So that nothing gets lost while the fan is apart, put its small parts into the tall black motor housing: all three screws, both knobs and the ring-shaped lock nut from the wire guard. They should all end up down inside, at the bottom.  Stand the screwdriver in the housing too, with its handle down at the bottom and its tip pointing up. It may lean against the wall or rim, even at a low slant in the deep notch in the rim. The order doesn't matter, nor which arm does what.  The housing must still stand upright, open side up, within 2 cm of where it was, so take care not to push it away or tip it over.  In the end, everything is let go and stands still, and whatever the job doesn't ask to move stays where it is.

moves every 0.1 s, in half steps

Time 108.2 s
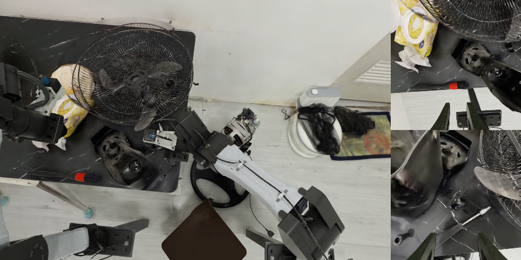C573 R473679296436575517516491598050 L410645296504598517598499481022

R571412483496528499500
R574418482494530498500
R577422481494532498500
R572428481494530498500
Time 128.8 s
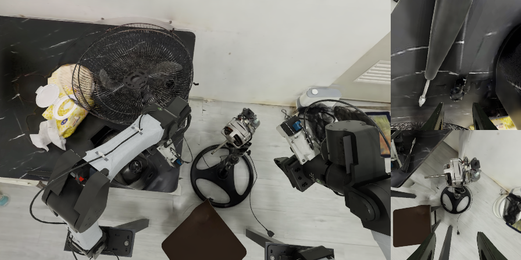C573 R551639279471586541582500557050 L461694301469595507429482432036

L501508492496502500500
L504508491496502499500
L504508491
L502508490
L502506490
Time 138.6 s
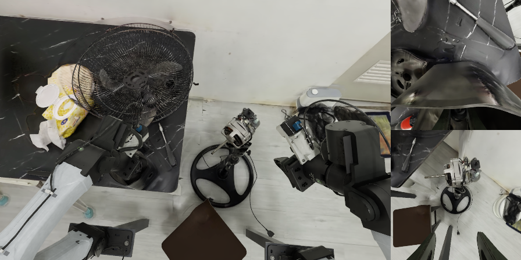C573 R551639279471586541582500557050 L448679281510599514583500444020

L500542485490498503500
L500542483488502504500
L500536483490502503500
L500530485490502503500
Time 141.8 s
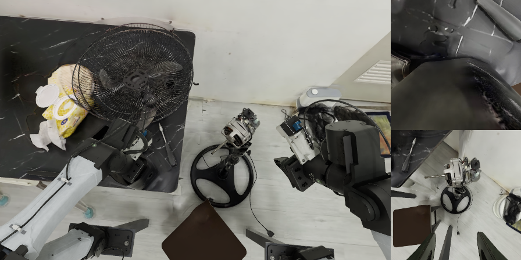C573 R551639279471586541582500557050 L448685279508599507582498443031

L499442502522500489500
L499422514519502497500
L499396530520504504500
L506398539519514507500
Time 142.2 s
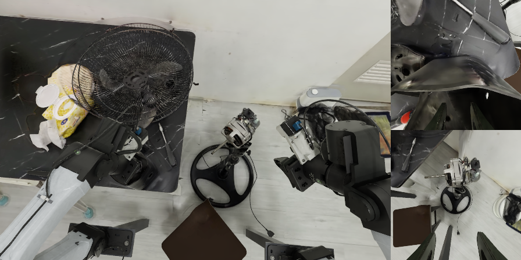C573 R551639279471586541582500557050 L448674280510598515582501442031

L507414535515522510500
L506436522509532516500
L511444522506538517500
L516450530508544518500
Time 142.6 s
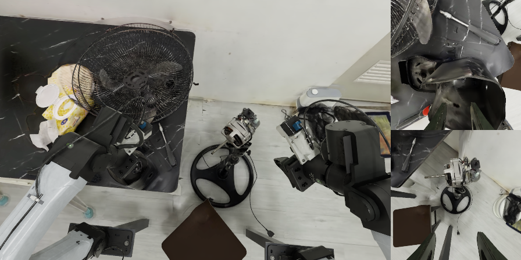C573 R551639279471586541582500557050 L450663283506598517572508431031

L519456533510548519500
L522468537509550521500
L525476536507550520500
L524482538504550521500
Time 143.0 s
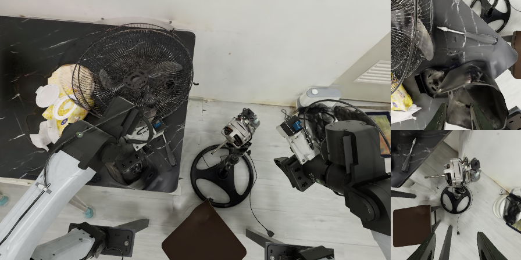C573 R551639279471586541582500557050 L454660287502598519552515416031

L524484538504550521500
L526488538504550521500
L526492538504550523500
L526498538504550521500
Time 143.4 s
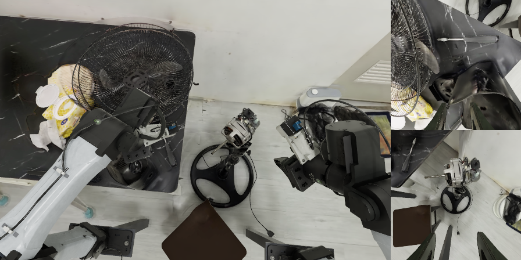C573 R551639279471586541582500557050 L458660292497598519528519406031

L527502541506550522500
L526508538504550521500
L526512538504550521500
L523518535503550520500
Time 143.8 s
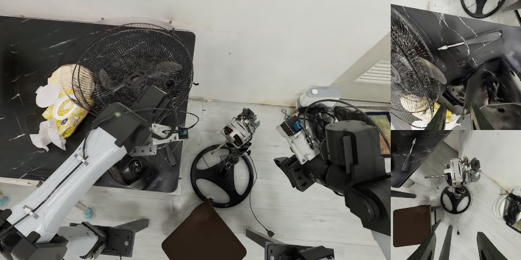C573 R551639279471586541582500557050 L462663296491598520502520402031

L523520535502550522500
L523520533502550522500
L523522533502550522500
L522522532500550522500
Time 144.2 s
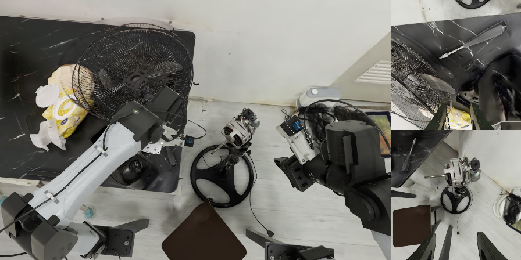C573 R551639279471586541582500557050 L465668300486597521476518404031

L522522532499550523500
L523524533497550523500
L525526534497550523500
L524530538497550523500
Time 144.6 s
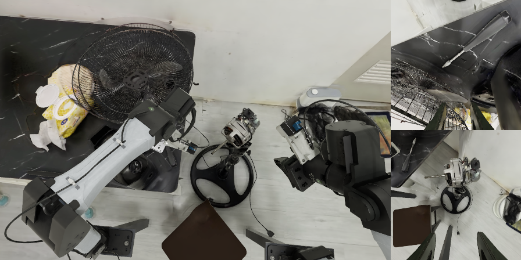C573 R551639279471586541582500557050 L468674303481596522452511413031

L522532537497550523500
L520536536496550522500
L518536535496548522500
L500548528491538522500
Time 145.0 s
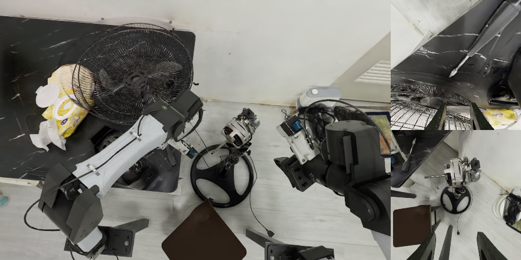C573 R551639279471586541582500557050 L471681307476594524433502426031

L481560520487530523500
L473554513487522521500
L471562512489516517500
L470564516493512512500
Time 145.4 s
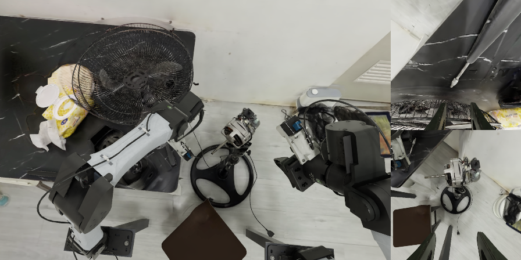C573 R550639279471586541582500557050 L470689310473593523425495434031

L472564517494508510500
L474546507492506510500
L480540503493504508500
L484538502494502504500
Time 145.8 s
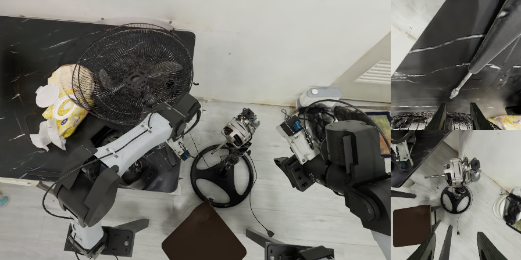C573 R550639279471586541582500557050 L468695311472593523423492436031

L485540500493502501500
L484540498490500503500
L486536497491500501500
L491530496491500501500
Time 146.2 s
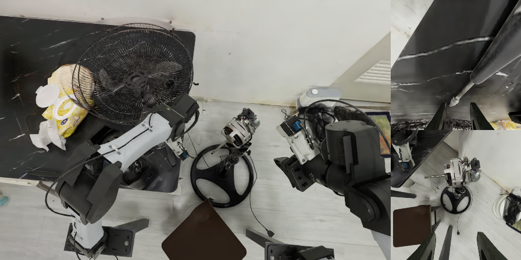C573 R550639279471586541582500557050 L467699312472593523423492437031

L497524492493502501500
L502520490494504500500
L506516490496506500500
L504514489494504500500
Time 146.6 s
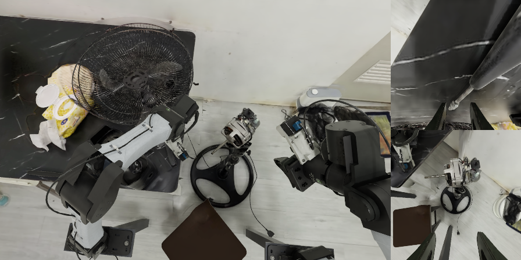C573 R550639279471586541582500557050 L467700312472593522422492437031

L504512491496504500500
L503512493
L503512493
L502510494
L502510494
L502510494
L502510494
L502510494
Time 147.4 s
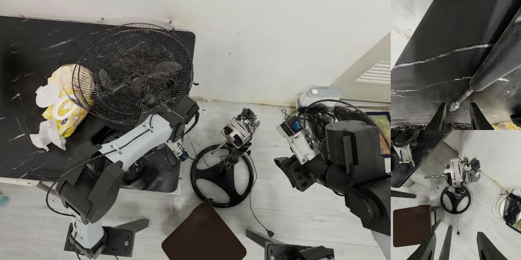C573 R550639279471586541582500557050 L467700312472593522422491438031

L500510494
L500510494
L500508496
L499508497
L499508497
L499508497
L499506497
L499506497
L499506497
L499504497
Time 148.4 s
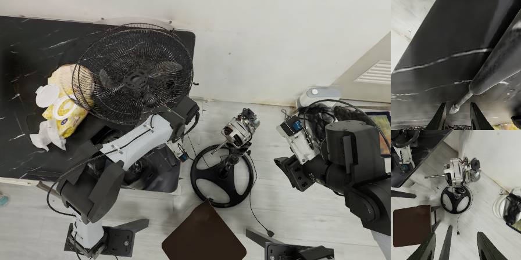C573 R550639279471586541582500557050 L467701311472594522421491439031

L499504497
L499504497
L499504497
L499504497
L499504497
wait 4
L500500500500500500495
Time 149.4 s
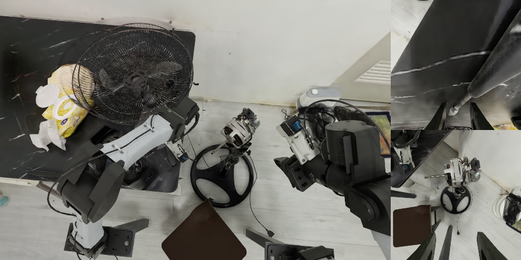C573 R550639279471586541582500557050 L467701311472594521421490439029

L500500500500500500495
L500500500500500500492
L500500500500500500492
L500500500500500500492
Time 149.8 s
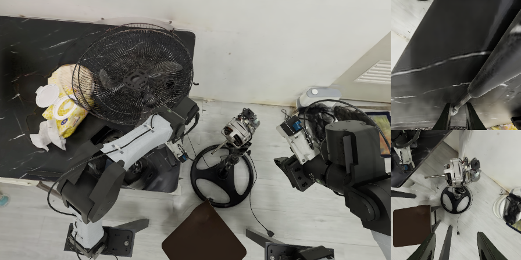C573 R550639279471586541582500557050 L467701311472594521421490439019

L500500500500500500492
L500500500500500500492
L500500500500500500494
L500500500500500500495
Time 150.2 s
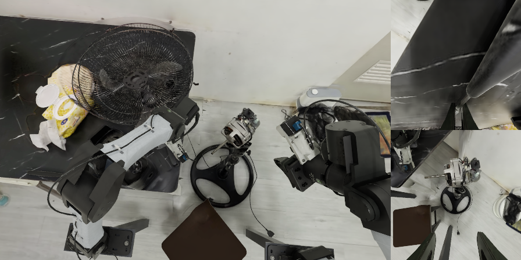C573 R550639279471586541582500557050 L467701311472594521421490439008

L500500500500498500495
L500500500500498500495
L500500500500498500495
L500500500500498500495
L500500500500498500506
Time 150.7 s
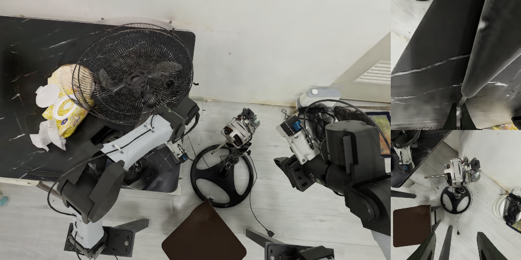C573 R550639279471586541582500557050 L467701311472594521421490439006

hold
hold
hold
L508474486503496497500
L516448472505492493500
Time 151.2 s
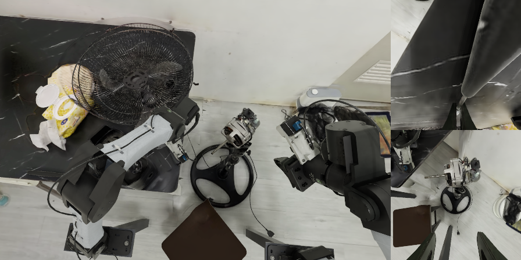C573 R550639279471586541582500557050 L467701310471594520421489439006

L522430455510492497500
L529414449515492500500
L527386470525492497500
L525366493535490494500
